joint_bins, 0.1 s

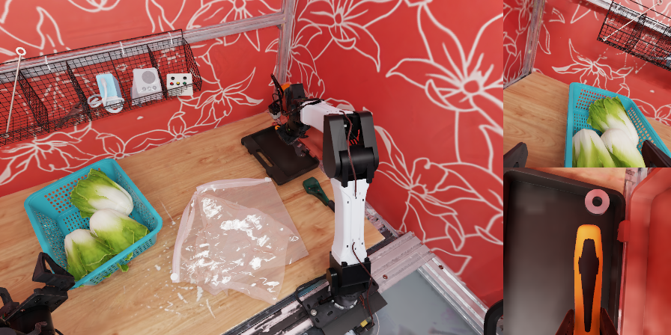R joints -17 123 97 -35 4 -29, 498 -467 84, 46 -20 -87, 12 -95 28, 21. L joints -15 37 10 25 -24 -21, 284 293 214, 99 15 -3, 15 -92 36, 94. Camera -88 2 742, 59 -32 -75, -47 -88 1

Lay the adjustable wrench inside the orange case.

128 129 123 133 128 128 0 128 128 128 128 128 128 255
